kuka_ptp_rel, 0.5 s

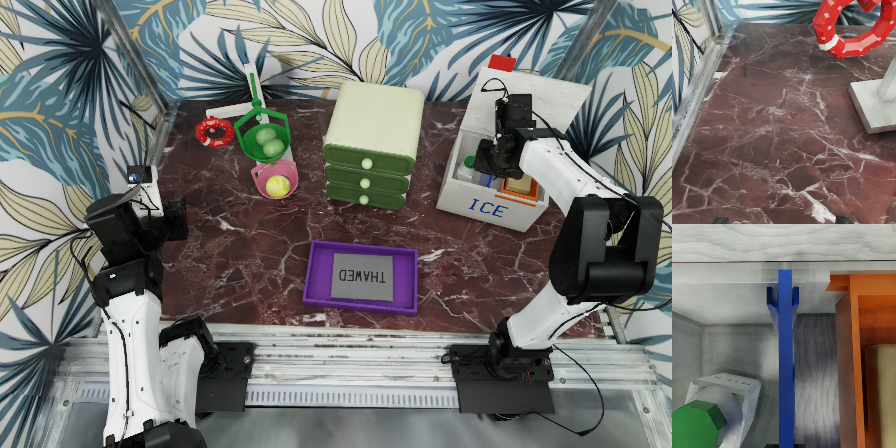R joints 1 96 72 -35 9 17, 419 -329 132, 48 -16 -86, -32 -95 -1, 5. L joints 22 37 32 -24 14 8, 266 364 210, 87 8 -48, 8 -100 -2, 45. Camera -127 11 844, 48 3 -88, 1 -100 -2

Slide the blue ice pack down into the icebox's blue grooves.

R: PTP_REL {A1 -0.02, A2 0.62, A3 -1.14, A4 0.53, A5 -0.06, A6 -0.18}
R: GRIP(0.0)
L: GRIP(45.3)
